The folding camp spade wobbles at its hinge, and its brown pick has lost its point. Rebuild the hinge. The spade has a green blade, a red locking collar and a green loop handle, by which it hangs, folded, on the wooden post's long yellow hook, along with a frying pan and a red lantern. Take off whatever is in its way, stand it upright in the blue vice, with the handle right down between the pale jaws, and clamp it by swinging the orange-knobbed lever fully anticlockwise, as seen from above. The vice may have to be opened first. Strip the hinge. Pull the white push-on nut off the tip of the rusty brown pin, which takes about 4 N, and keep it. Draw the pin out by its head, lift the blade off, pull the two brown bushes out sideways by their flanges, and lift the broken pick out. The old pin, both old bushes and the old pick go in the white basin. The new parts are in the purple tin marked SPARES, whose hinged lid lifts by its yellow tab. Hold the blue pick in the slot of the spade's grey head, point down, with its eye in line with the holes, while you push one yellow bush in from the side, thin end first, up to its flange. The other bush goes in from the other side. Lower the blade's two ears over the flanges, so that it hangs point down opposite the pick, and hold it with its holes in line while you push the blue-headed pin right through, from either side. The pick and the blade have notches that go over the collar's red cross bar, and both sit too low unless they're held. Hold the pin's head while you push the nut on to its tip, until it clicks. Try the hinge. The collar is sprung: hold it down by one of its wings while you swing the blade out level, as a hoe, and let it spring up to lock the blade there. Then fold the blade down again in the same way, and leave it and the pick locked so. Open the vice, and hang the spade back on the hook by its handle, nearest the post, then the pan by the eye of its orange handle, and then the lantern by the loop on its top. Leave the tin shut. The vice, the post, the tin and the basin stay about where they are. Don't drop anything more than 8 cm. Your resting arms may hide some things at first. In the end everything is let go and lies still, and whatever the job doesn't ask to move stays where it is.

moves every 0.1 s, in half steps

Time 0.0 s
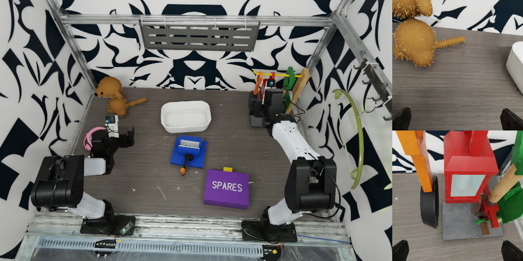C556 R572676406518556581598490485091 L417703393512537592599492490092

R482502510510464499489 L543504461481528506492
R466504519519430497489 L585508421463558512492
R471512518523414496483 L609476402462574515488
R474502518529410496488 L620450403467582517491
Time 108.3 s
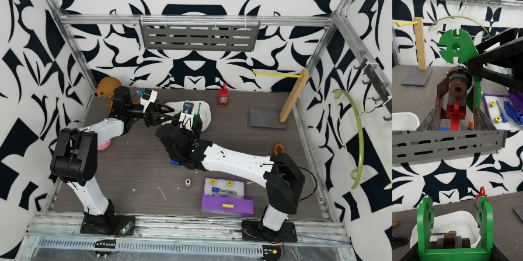C556 R494657377517518597598509481059 L477663382600501491491498400038

R482578495476484479490
R483570493476484479490
R485570495477484480490
R500500500500500500490
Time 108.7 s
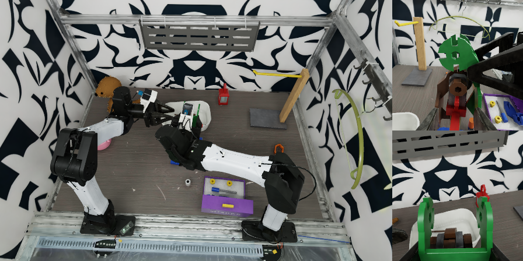C556 R493660377516520597598507482059 L477663382600501491491498400038

R500500500500500500490
R503474497504502504490
R506474497
R505470488
R507468478503504500490
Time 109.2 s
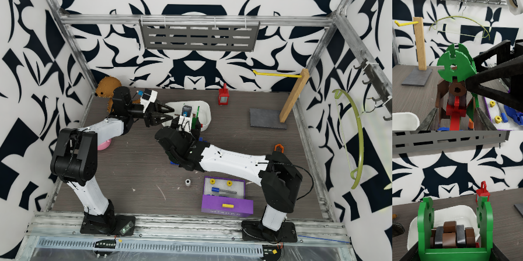C556 R493662377517521596598507482059 L477663382600501491491498400038

R506466465
R507466454
R505466439
R504470427502502496490
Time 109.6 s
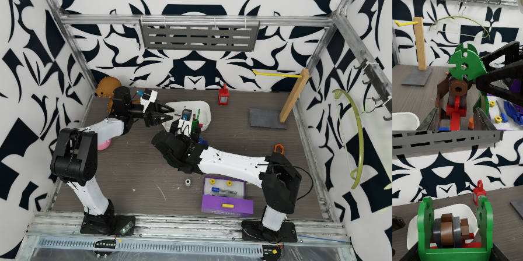C556 R493662372519520596598507479059 L477663382600501491491498400038

R496466418501498499490
R489454419503496503490
R495444443507500507490
R503446468510502508490
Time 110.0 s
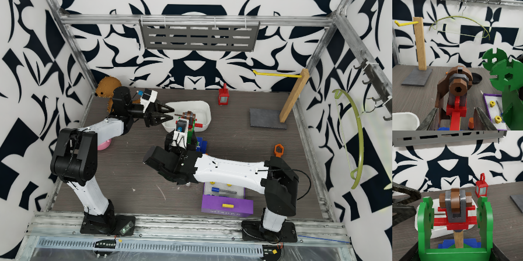C556 R489662361515523596598506483059 L477663382600501491491498400038

R512456486508506503490
R512458492508504503490
R510458493508504503490
R507454493510504505490
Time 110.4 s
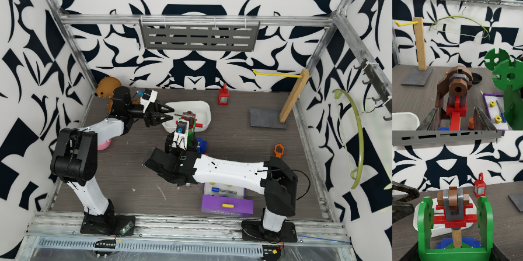C556 R490662361516522596598505482059 L477663382600501491491498400038

R507456493510502505490
R507464496507502505490
R506476495
R504480496
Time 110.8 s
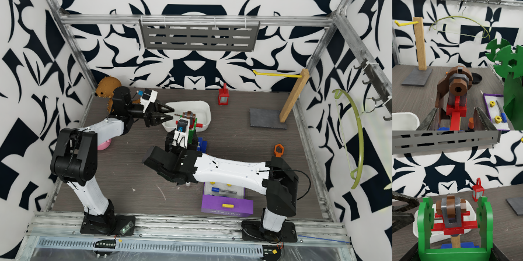C556 R491658361518520596598506480059 L477663382600501491491498400038

R502486496
R500492497
hold
hold
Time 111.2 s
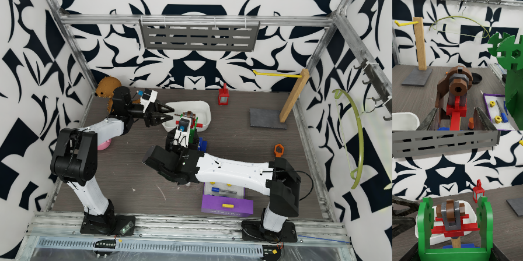C556 R491656360517519597598508481059 L477663382600501491491498400038

hold
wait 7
R533552492470498503490
R567600482442494507490
R593626478424492509490
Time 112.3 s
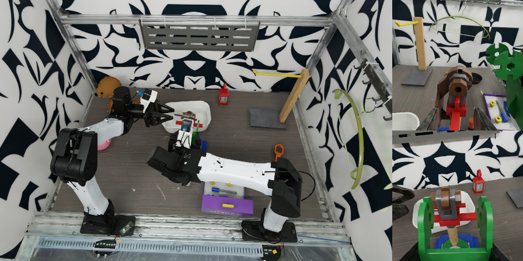C556 R495662359515532594598506482059 L477663382600501491491498400038

R607632476420492510490
R600630483420492510490
R584634489420488510490
R573638504420486507490
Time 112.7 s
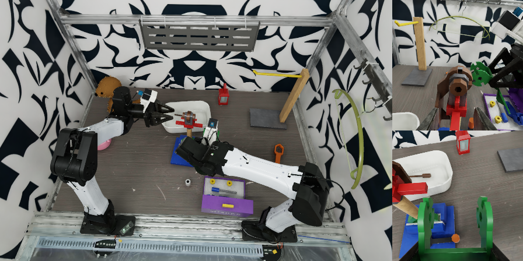C556 R514678359513563576598504479059 L477663382600501491491498400038

R564636515420482507490
R552632534422482511490
R543630545423482513490
R541634560426486510490
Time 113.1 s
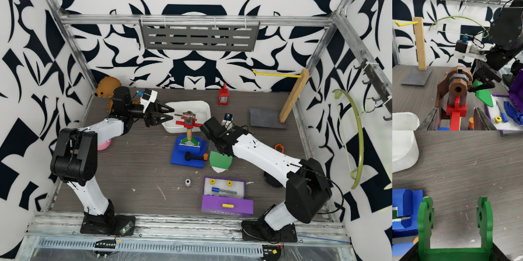C556 R528696368513586549597498477059 L477663382600501491491498400038

R536628573430490512490
R522612561447492516490
R512606540460494515490
R501598504472492511490
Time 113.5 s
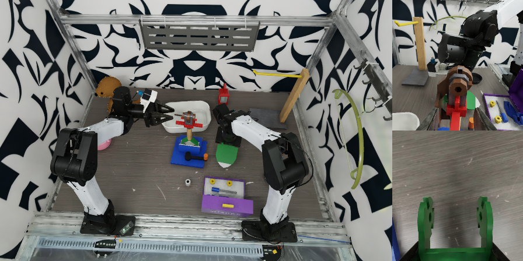C556 R535712379512596526597495476059 L477663382600501491491498400038

R491590490481494509490
R489562488487496509490
R492548483488498508490
R494536481487498506490
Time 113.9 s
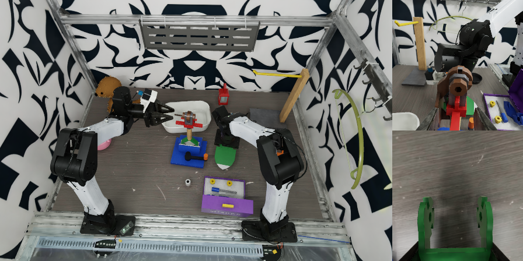C556 R534717381509596525598496478059 L477663382600501491491498400038

R495534480488498505490
R498534477486498505490
R500534476486498505490
R498530477487498504490
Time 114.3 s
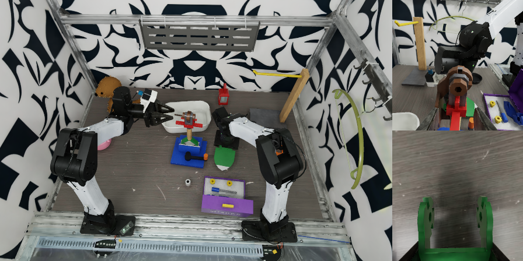C556 R533720379508597523598497479059 L477663382600501491491498400038

R501520483491500502490
R502508493
hold
hold
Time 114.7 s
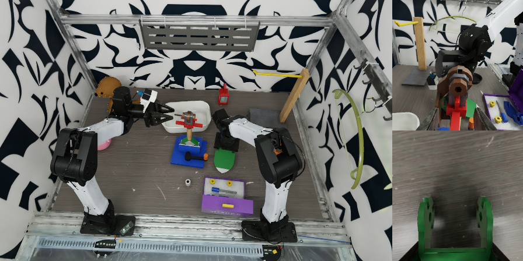C556 R533722378507598520598497480059 L477663382600501491491498400038

hold
hold
hold
R501498501500500500523 L526500499499508499500
R501498501500500500523 L551502494499514499500
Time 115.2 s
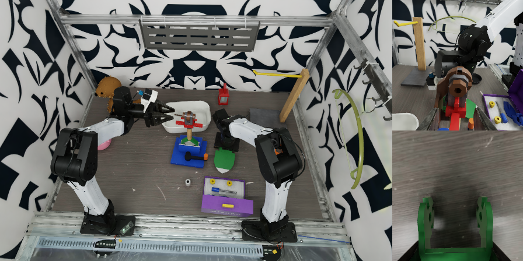C556 R533722378507598520598497479070 L479663382599501489489497401038

R501498501500500500521 L558502496499512499500
L552498501501506499500
R492468494501494501500 L529490506
R485436489506488503500 L515488508506500497500
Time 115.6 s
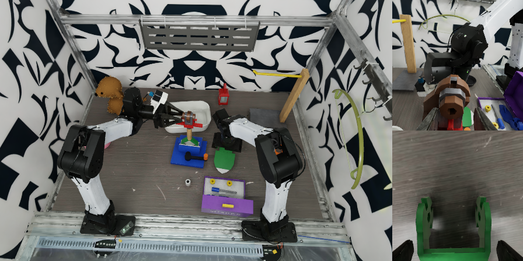C556 R534721377507598519598497480081 L486664380599500484484496401038

R467410500522472515495 L508492509
R452386516542458529495 L505494509
R442390517552446537493 L505496509
R441406512552440537500 L504496507
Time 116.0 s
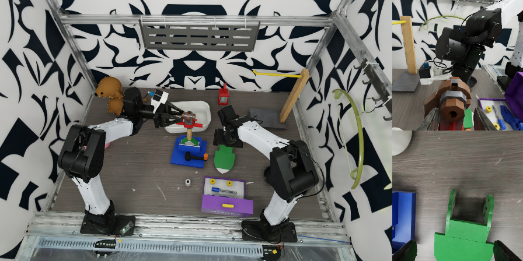C556 R530707377490593535599511498074 L487664380599500484484497401038

R440418511551438535493 L504496507
R440420514553438535495 L503498506
R443412514556440538493 L503498503
R441404512557440540495
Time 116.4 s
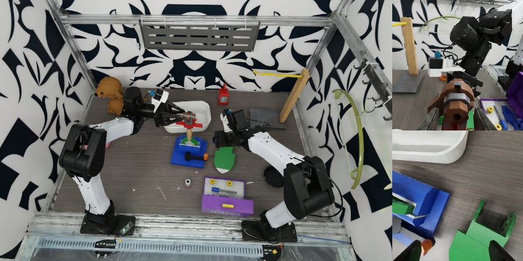C556 R524699377465581548593524528065 L487663381599500484484498401038

R440398511560438540493
R437396508562436541495
R439396504562436541493
R441394500562436541495
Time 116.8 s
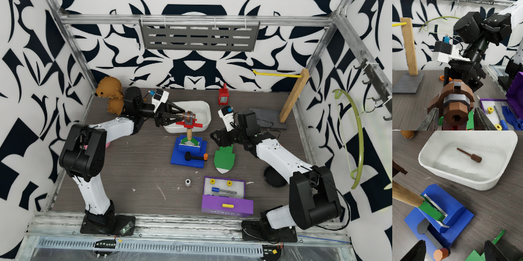C556 R519690378439561551577530556056 L487663381599500484484498401038

R442390496564436542493
R445388490564436542495
R448388487564436542493
R451392485564436542495
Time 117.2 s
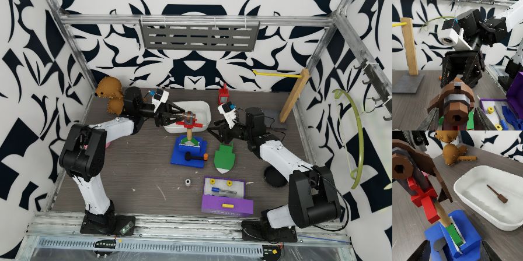C556 R513677379417534545554525581047 L487663381599500484484498401038

R454402482562436539493
R457408479560436537495
R463424485554442533493
R468436494545450529500
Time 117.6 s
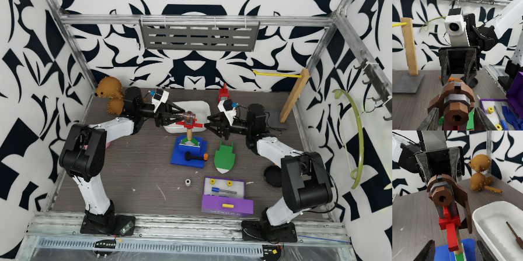C556 R507670379404511526527513595039 L487663381599500484484498401038

R478444496534466520500
R486450491526478514500
R494456487519486510500
R495466491514490506500
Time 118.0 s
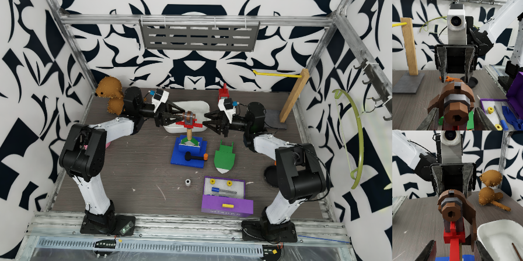C556 R505666378401502517517505598038 L487663381599500484484498401038

R496474496508494503500
R496480498507496502500
R497486500
R499492499
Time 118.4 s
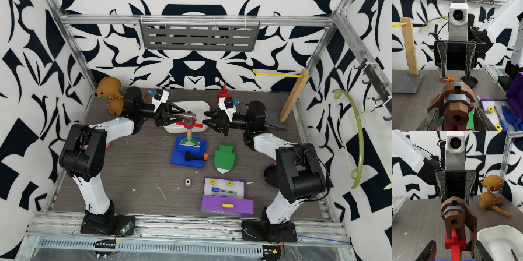C556 R505664378401501515515502599038 L487663381599500484484498401038

hold
hold
hold
L500500500500500500462
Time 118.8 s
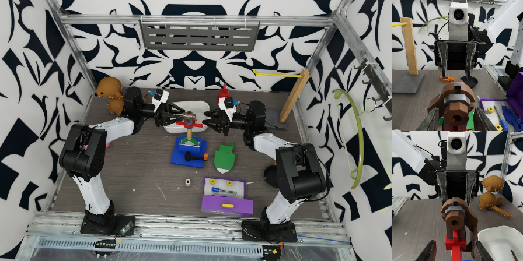C556 R505664378401501515515501599038 L487663381599500484484498401030

L500502500500500500462
L500500500500500500479
L500500500500500500479
L500500500500500500479
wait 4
R476500506500502500500 L490500501
R450500513500504500500 L479498500499500501490
